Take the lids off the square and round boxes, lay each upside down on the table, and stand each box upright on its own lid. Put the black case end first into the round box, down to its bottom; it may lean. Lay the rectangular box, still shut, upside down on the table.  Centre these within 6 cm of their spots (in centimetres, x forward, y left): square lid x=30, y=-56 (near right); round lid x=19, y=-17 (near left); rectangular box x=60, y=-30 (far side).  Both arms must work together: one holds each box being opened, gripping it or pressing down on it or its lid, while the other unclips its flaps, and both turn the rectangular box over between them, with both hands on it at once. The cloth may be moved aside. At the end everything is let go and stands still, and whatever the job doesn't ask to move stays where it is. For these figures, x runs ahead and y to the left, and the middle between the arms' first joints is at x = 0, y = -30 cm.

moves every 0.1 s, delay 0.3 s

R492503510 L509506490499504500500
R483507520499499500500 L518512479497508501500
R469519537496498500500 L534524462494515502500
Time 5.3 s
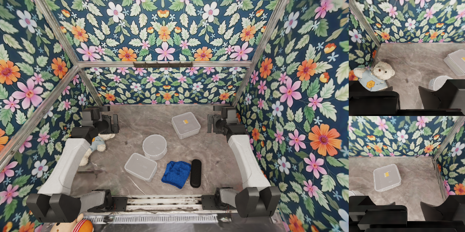C551 R560672364499569572600500501074 L411667364502565576600498500074

R459534547492499500500 L547540449490521503500
R455544551490500499500 L552550441488524504500
R455545551490502499500 L551552440488524505500
R457544551492503499500 L550551442489524505500
R457543551493503499500 L548551445490522505500
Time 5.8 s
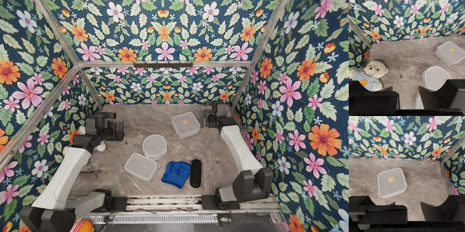C551 R546677379494571570600500508074 L425672351516567572598499479074

R461547545493502499500 L541554449490518505500
R465550540493502498500 L536554454491515505500
R477540529495503499500 L522545469493508504500
R486528521499503500500 L511535481495503503500
R494515511 L501524491497499502500
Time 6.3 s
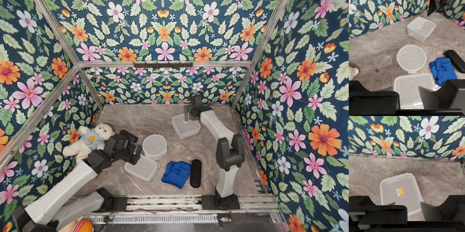C551 R528693400494577564600500510074 L448688329537574556584499445074

R498510506 L497520493497498503500
R501513497497502498500 L494519493496498504500
R504517492495502498500 L493519493495498505500
R504517492495502498500 L493518494495499505500
R503517492495502498500 L494518493495499505500
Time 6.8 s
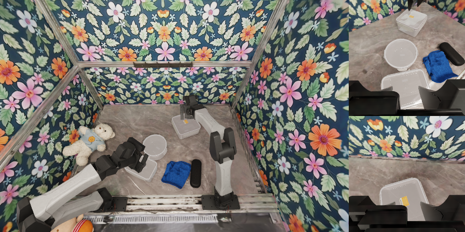C551 R525697405494576565600501509074 L452693326539575554582499442074

R503517492495502498500 L494518493495499505500
R503517492495502498500 L494518493495499505500
R503517492495502498500 L494518493495499505500
R503517492495502498500 L494518493495499505500
R503516493495502498500 L495516494495500504500
R502514494496501498500 L495514494496500503500
R500511497497501499500 L495514494496500503500
R500511497 L496514494496500503500
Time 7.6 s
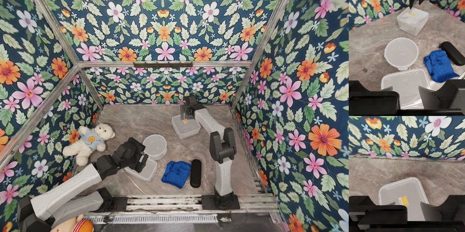C551 R526698404495577563600500507074 L452694326538575554582499443074

R500510497 L496513494496500503500
R499510497 L496512495496500503500
R499510498 L496512495496500503500
R499510498 L496512495496500503500
R499510498 L496512495496500503500
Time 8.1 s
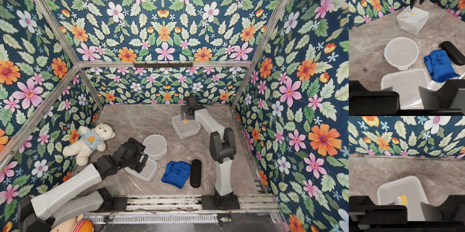C551 R526698404496578563600500506074 L451695326537576553582499443074

R499510498 L496512495496500503500
R499510498 L496511495497500502500
R499510498 L498507496
R499510498 L499503498
R499510498
R499509498
R499507498
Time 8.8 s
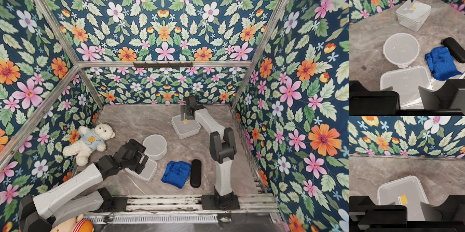C551 R526698404496578563600500506074 L450698325536578551582500443074

R500505498
R500505498
R500504499
R499503499
R499503499
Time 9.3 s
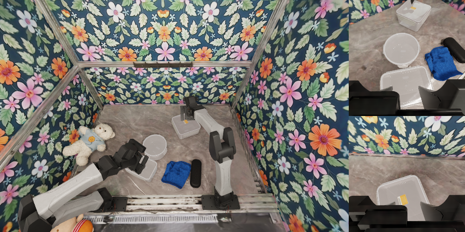C551 R526700404496578562600500506074 L450698325535578551582500443074

R499503499
R499511500 L499507502
R499519500 L499514504501499500500
R499524500 L500517504
R499525499 L499516503
R501532491494499499500 L495518497497500503500
R503538484490499498500 L490521491494500505500
